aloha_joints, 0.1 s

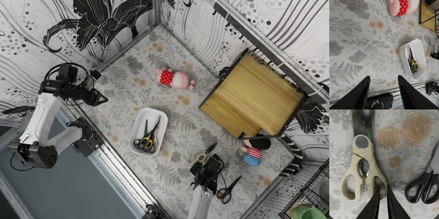R joints 12 104 57 -36 2 9, 320 -241 14, 14 0 -99, 6 -100 1, 16. L joints 40 63 51 -69 33 23, 198 354 163, 45 -32 -83, 14 -90 42, 58. Camera 272 -18 997, 13 14 -98, 74 -68 0
[0.691, 1.103, 0.891, -1.204, 0.582, 0.404, 0.66, 0.214, 1.810, 1.002, -0.633, 0.029, 0.151, 0.19]

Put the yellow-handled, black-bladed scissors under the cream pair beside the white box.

[0.691, 1.103, 0.891, -1.204, 0.582, 0.404, 0.66, 0.208, 1.741, 1.040, -0.717, 0.032, 0.143, 0.18]
